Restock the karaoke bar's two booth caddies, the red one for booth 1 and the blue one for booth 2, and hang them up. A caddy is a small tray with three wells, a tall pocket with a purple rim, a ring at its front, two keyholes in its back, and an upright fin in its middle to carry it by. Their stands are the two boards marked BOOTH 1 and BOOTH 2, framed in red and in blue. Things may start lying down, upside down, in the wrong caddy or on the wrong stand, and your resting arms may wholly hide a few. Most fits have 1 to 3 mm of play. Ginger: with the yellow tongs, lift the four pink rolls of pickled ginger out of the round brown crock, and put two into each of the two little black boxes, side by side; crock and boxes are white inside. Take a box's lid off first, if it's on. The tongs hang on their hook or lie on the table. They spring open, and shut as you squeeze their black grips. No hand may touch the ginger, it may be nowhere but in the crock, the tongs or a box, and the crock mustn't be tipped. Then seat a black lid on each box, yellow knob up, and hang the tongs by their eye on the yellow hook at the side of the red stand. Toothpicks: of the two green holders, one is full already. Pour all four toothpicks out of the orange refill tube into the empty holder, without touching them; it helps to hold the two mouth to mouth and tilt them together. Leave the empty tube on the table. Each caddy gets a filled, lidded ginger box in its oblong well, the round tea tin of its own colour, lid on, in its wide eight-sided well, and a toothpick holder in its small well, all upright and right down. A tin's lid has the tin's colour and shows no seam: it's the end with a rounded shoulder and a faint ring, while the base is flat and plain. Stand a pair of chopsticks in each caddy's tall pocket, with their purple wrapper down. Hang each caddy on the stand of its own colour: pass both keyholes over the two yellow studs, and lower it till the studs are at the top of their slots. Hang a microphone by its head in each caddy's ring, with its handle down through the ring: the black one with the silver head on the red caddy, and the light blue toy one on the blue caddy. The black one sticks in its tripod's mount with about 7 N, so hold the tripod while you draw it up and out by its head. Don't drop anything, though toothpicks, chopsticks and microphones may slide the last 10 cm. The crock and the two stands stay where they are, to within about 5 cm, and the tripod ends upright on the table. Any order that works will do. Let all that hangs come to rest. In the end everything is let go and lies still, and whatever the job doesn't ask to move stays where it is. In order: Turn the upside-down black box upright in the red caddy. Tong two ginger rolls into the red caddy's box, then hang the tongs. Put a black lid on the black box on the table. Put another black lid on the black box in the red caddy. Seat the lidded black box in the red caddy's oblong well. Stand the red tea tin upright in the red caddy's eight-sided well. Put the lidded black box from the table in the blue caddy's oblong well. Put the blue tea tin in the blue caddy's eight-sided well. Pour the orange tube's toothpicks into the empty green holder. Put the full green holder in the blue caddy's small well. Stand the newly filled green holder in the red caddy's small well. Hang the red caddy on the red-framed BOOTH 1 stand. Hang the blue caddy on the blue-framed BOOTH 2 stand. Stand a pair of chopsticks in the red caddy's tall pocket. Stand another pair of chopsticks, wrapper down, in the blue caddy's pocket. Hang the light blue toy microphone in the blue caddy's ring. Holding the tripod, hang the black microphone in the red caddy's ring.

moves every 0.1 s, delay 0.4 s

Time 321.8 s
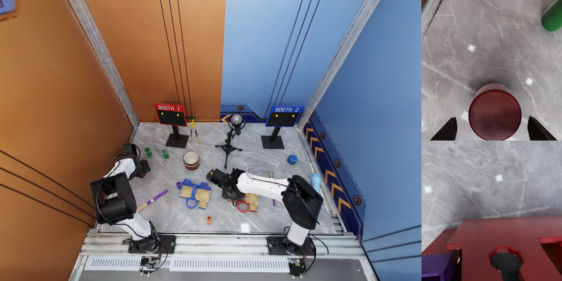C551 R529718333512597521598491482051 L402716367481593532587501549072

R499499499500499501514
R499499499500499501512
R499499500500499500508
R500496502
R500496503
R500496503
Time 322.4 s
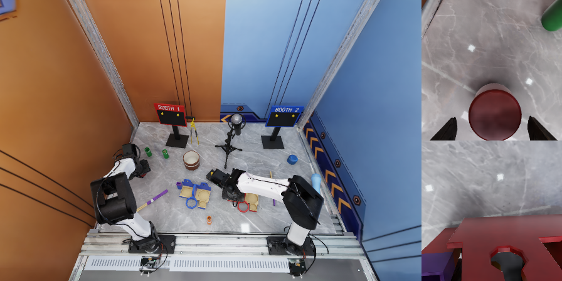C551 R528719332511598519598493483058 L402716367481593532587501549072

R500496503
R500496503
R500497503
R501498503
R501499502
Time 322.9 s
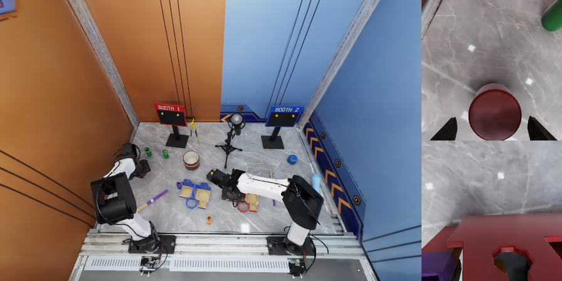C551 R528719332510598519598493483062 L402716367481593532587501549072

hold
hold
hold
hold
L500505504
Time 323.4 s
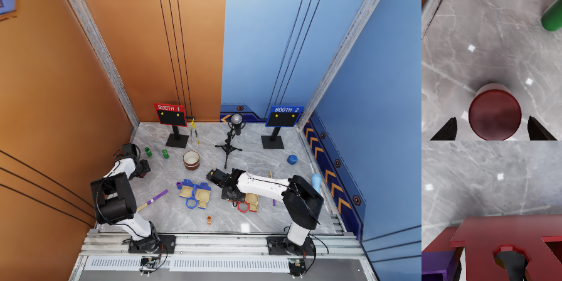C551 R528718333511597519598492483062 L402716367481593532587501549072

L499510508501501500500
L499510508
L497512507
L497510506
L497511505
L499512503
L499512503
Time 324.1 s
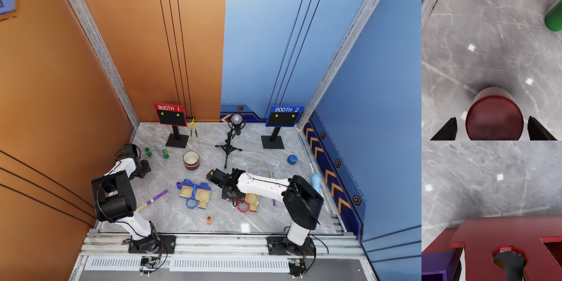C551 R528718333511597520598492483062 L402718368482593532587501549072

L499510503
L499510502500500499500
L499511501
L499509500
L499508500
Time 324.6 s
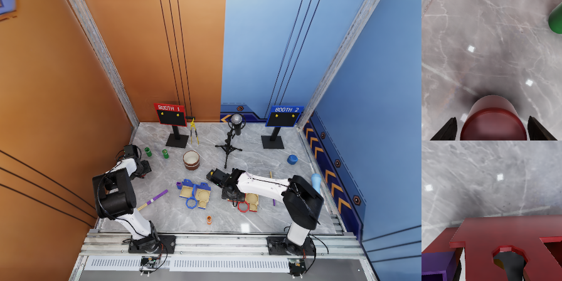C551 R528718333511597520598492483062 L401721369481593533587500549072

L499505500
L499504500
L499505500
L499505500
L499504499
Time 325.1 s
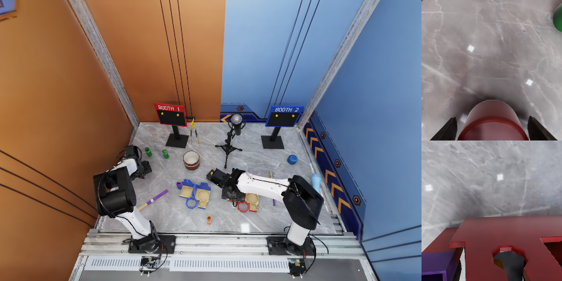C551 R528718333511597520598492483062 L401723370482593533587500549072

L500503499
hold
hold
hold
hold
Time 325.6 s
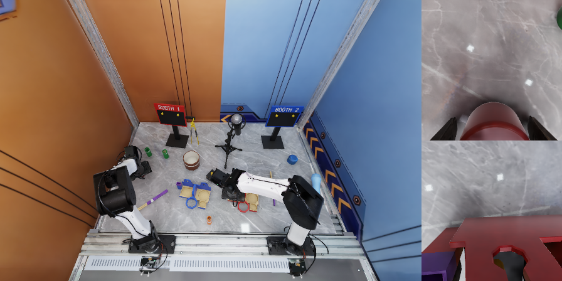C551 R528718333511597520598492483062 L401724370482593532587500549072

hold
L500500500499500500460
L500500500499500500460
L500500500499500500460
L500499500499500500460
L500499500499500500460
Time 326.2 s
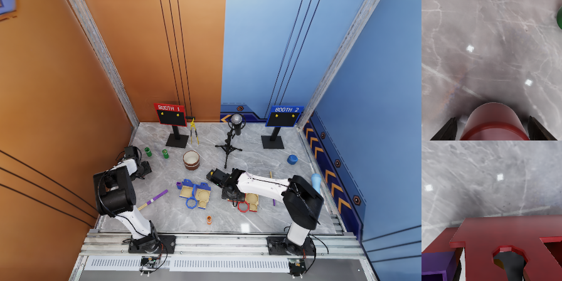C551 R528718333511597520598492483062 L401724370482593533587500549062

L500499500499500500460
hold
hold
hold
hold
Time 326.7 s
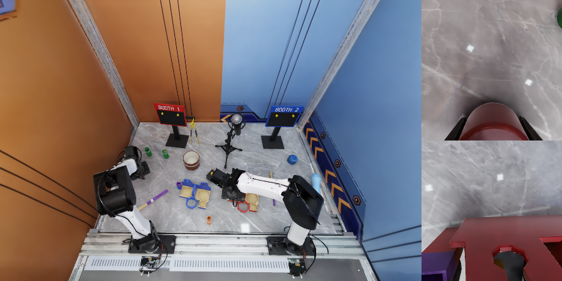C551 R528718333511597520598492483062 L401724370482593533587500549052

hold
R501494497499500499500 L500497499
R503489495 L500495498499500500490
R504486493498501498500 L501493497
R505489493498501498500 L500493498
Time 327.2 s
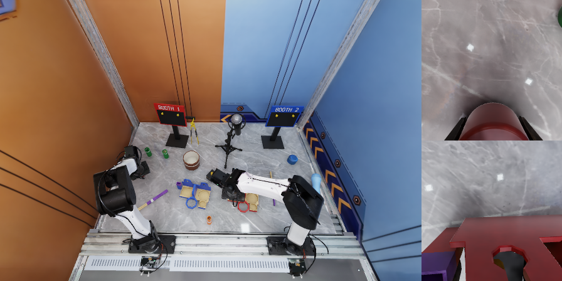C551 R528718333511597520598492483062 L401724370482593532587500549052

R501487494499500498500 L499489501
R497484495499500500500 L498484503503500501490
R497487496 L498484504503500502490
R500492496 L498486505504500502490
R503499495 L498486505504500502490
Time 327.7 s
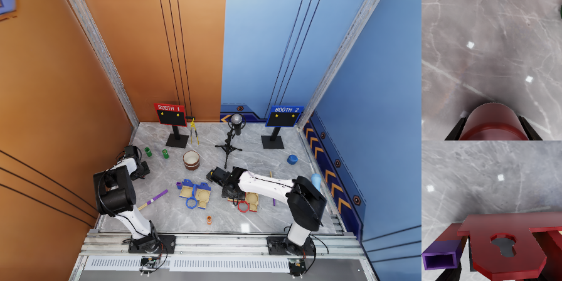C551 R528714333511597520598493483062 L401724369483594530587500549052

R504502494498500498500 L497486506504500502490
R503502495 L497486506505500502490
R502502495 L497486506505500502490
R502502496 L498488505504500502490
R501502497 L499492504503500502490
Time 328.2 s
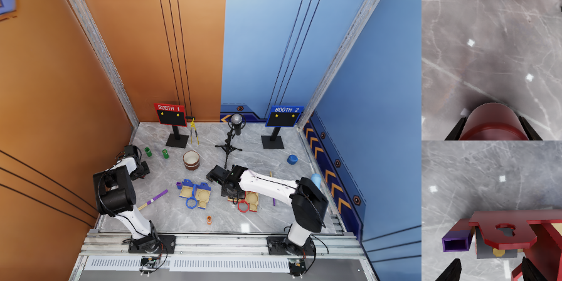C551 R527710333509597521598494483062 L401724368484595528587501549052

R501502498 L499497503
R501502498 L498499502
R500502499 L499500502
hold
hold
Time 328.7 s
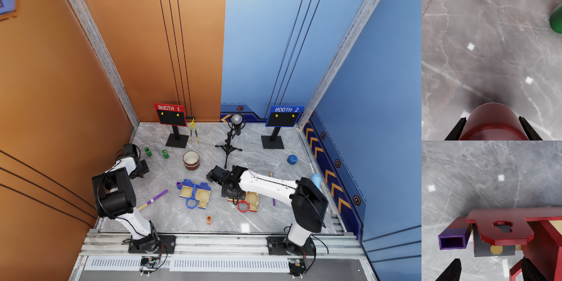C551 R528710332510597521598493483062 L401720369482593531587500549052

hold
hold
hold
hold
hold
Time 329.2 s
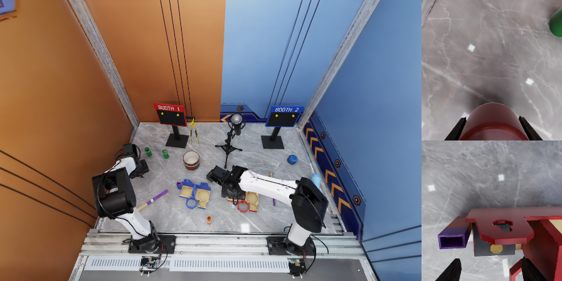C551 R528710332510597520598493483062 L400720370482593532587501549052

hold
R496489504504498505511 L508496490494499493490
R492477509509495511511 L515490480489498487490
R488464512513493517506 L524482481486496481490
R486454515516492521500 L531477483486495477490
R485452516517491523500 L541476484485493475490
R484456516517491523500 L549479481484493473490
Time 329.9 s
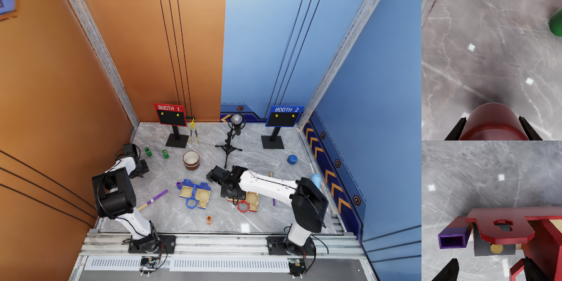C551 R527709332509597521598494484070 L401719369483594530587500549052

R486462516515492521500 L556485479483494473490
R486465516514493520500 L558490478482494474490
R486469515512493518500 L551493479483494477490
R486469514512493518500 L549492481484494478490
R486468514513493518500 L548489482485494479490
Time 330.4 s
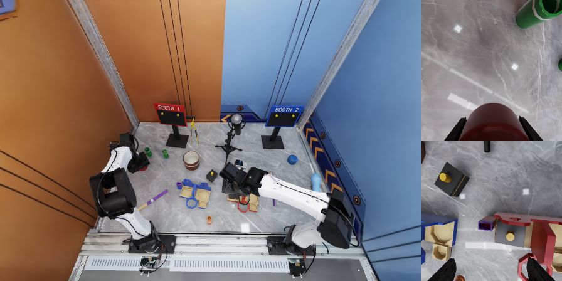C551 R524695334484592537598520494073 L410706369501597522583487554052

R487468514513493518500 L548489484486495480490
R487467514513493519500 L549487485487495480490
R487466514513493520500 L550487485486495480490
R487467513513493520500 L547486485486495481490
R487466512514493521500 L548485486486495480490
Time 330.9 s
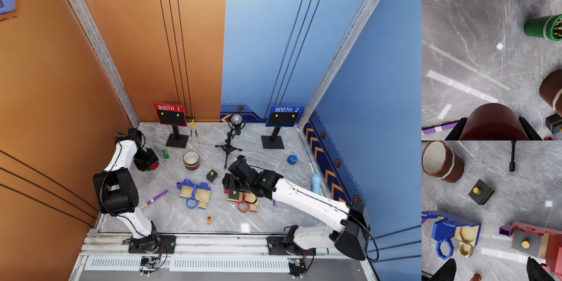C551 R522687337465582544592538503073 L427700367522597513577475558052

R487465512514493522500 L548485486486495480490
R488465512514493521500 L547485486486495481490
R488463513515493522500 L548483487486495481490
R488463512515493522500 L548482487486495480490
R489463511515493522500 L546481488486495480490
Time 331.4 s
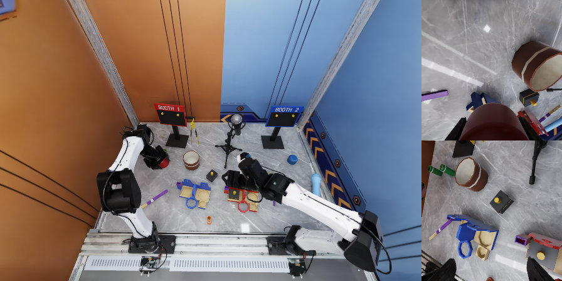C551 R521681339448570549583554512073 L444693365538592507571466562052

R490462511516493522500 L546480488486495480490
R491461511517493523500 L546478489487495480490
R492462510517493523500 L545478490487495480490
R492462510516493523500 L546476491488495480490
R493461509516493523500 L546473494489495479490
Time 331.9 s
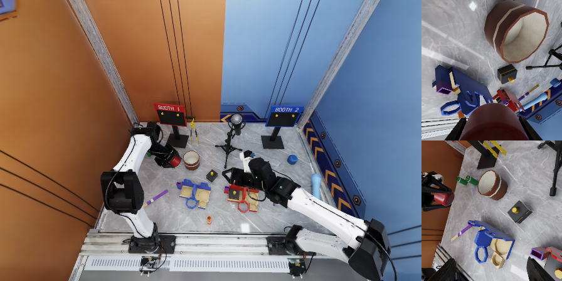C551 R519676341433554551571568521073 L460686363554584502562458566052

R494461508516494522500 L545472495490495479490
R494464508515494522500 L545469495491496479490
R495466508515494522500 L545468495492497478490
R496469507514495519500 L536471494493497481490
R495471506513495519500 L534473493493498481490
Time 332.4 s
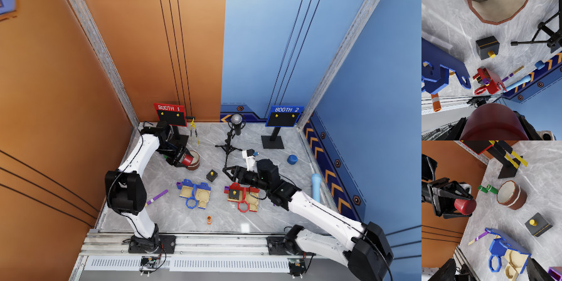C551 R518673344422535551555578530073 L477680361569572496552455573052

R495470506514495520500 L534476492492498481490
R495472507514496521500 L534480491491499481490
R495472507513496521500 L533482491492499481490
R494471505513496520500 L527483493493499482490
R494470504513496519500 L523484494493500483490
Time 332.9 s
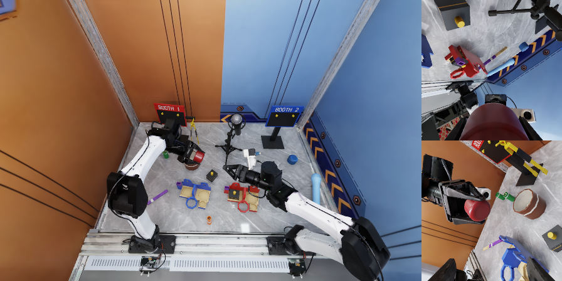C551 R517671346415517549539584538073 L491672360581558496541449576052

R495476503511496516500 L518485496495500485490
R496480502510497512500 L514488496495501487490
R498483501508498510500 L511491494496502489490
R499485501508498508500 L509491494496502490490
R500485500507499506500 L507492493497503492490
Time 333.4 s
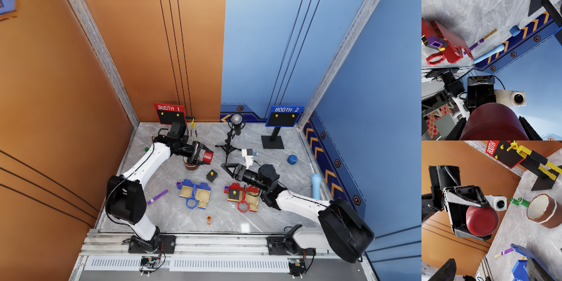C551 R513672350412501547523588541073 L501669358590544495530447580052

R500486499507499505500 L505494491496503493490
R501484499507499505500 L505497490496503494490
R502484499507499505500 L505500487494503494490
R502486499507500504500 L505500488495503495490
R501487499507500504500 L503497490496503495490
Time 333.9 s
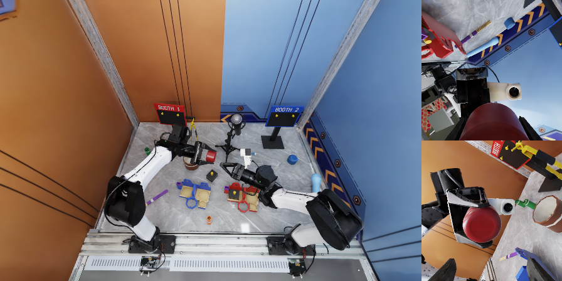C551 R512672351411496545517589542073 L505668358593537496525447581052

R502489499506500503500 L502495492497503495490
R501492499504500502500 L501495492497504496490
R501495500 L501496492497504496490
R501497500 L501496492497504496490
L500497493497503497490
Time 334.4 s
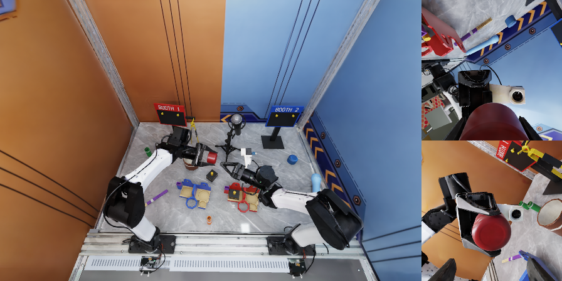C551 R512670351411492545514588545073 L506669357594535495523449583052

L500499495498502498490
L500500497
hold
hold
hold
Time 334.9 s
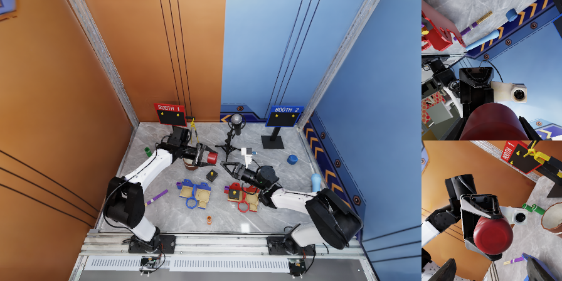C551 R512668350411489544513587548073 L506668356595532492524449582052

hold
R494499505
R488498510
R487497510
R484497511
R485498508
R484498507
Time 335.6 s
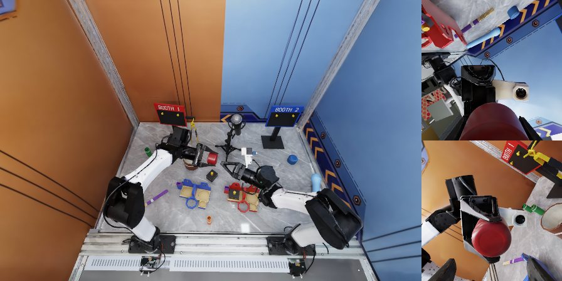C551 R512668351411489544513587548073 L506667355595531491524449583052

R486499508
R487500508
R487500508
R487500507
R486499507
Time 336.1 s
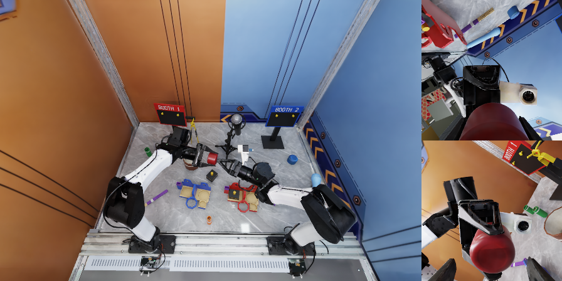C551 R508667353410489543513586549073 L506667355595531491524449583052

R489499506
R492500505
R494501505
R494501504
R494500504
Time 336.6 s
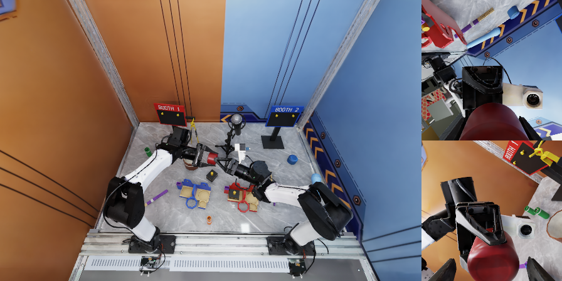C551 R504667355410489543513586549073 L506667355595531491524449583052

R494500504
R495501503
R498501502500500500494
R499501501500500500494
R500500500500500500488
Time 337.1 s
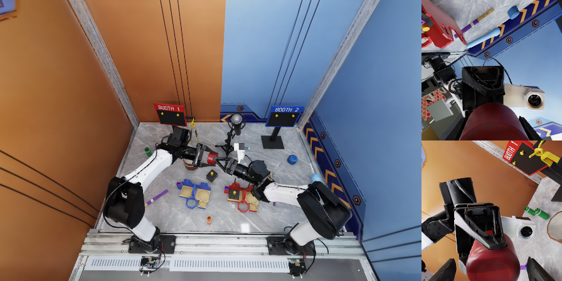C551 R504667355411489544513587548073 L506667355595531491524449583052

R500498500501500500488
R500498500501500500488
R500498500501500500488
R500499500500500500488
R500499500500500500488
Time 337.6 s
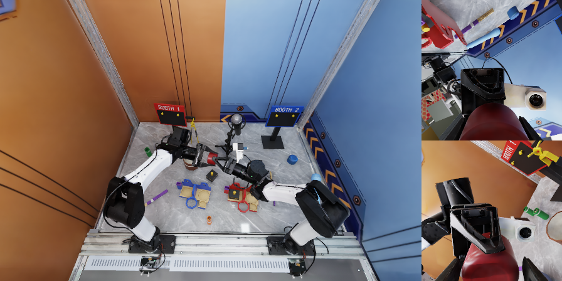C551 R503667356411490544514587548061 L506668355595531491524449583052

R500499500500500500494
R500499500500500500494
R500499500500500500494
R500499500500500500504
hold
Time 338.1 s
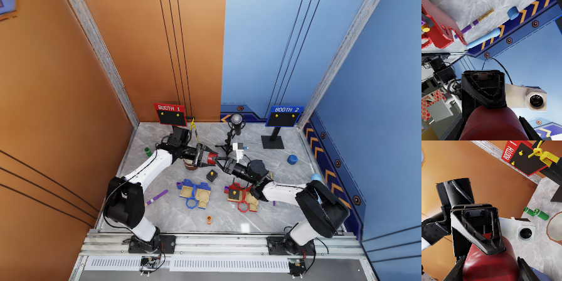C551 R503667356411489544514587548052 L506668355595531491524449583052

hold
L500500500500500500516
L500500500500500500516
L500500500500500500515
R501498499
R501497499
R501497499
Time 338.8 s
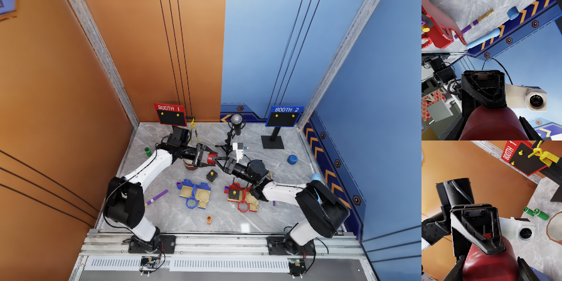C551 R503667356411490544514587548052 L506668355595531492524449583059

R501497499
R501497499
R501497499
R501497499
R501498499
R501498499
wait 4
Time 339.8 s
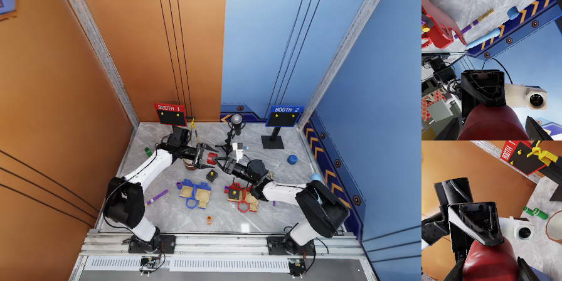C551 R503667356411490544514587548052 L506668355595531492524449583067

hold
R500502500
R500502500
R506507499499499499500 L486498495498502501500
R511512498498498498500 L473497490497503501500
R516524495494498491500 L464497492497502507500
R520532494490498485500 L461496496498500511500
R525532486488497481500 L470497500500501515500
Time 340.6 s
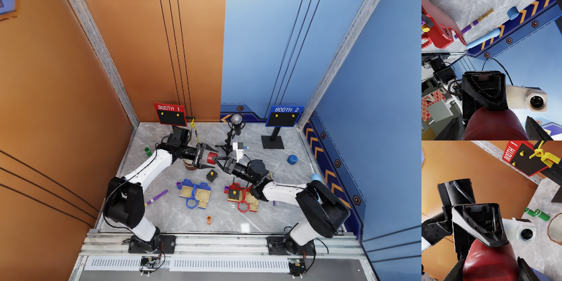C551 R503667356411489544513586548052 L506668355595531491524450583067

R528535479486496479500 L477505505499501519500
R526536478485496480500 L483511506498501519500
R527538474485496480500 L487515508498500519500
R528539471484496480500 L489515509498499519500
R533539467484496480500 L491514513500499520500
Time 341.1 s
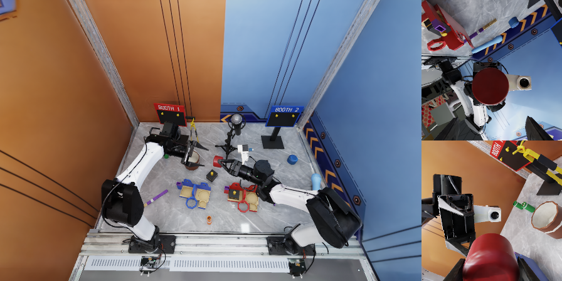C551 R511671354411501545523587544052 L494664356591540493528451582067

R523532474486496485500 L493513510499500515500
R524532473487496485500 L496516509499500516500
R526533469486496484500 L497519510499500517500
R532530466487497483500 L499519514500500518500
R535526463488497482500 L500522516501499520500
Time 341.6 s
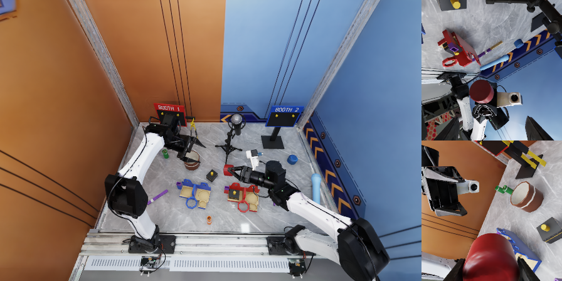C551 R522675345412521544538585537052 L491665360581558496536455581067

R536527463487497481500 L501525516501498522500
R528525469487496483500 L501524512500498520500
R528522472488497483500 L502528512501497522500
R529521473489497481500 L503533512501496524500
R531522478489499480500 L506540510502496527500
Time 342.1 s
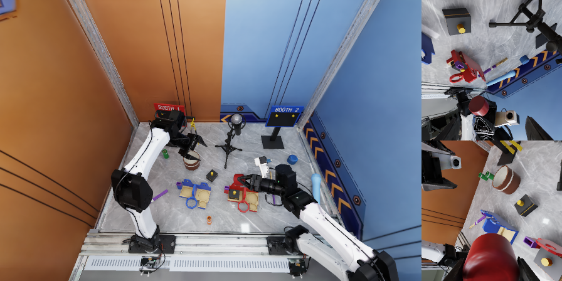C551 R534680335418538542553579531052 L491668365569572499545459579067

R530523483489501478500 L509545508503495528500
R525526490488501478500 L508549505504495528500
R521528494488501478500 L507551504504494528500
R515522496490501484500 L500542505502494522500
R512522499491501484500 L499543503502495521500
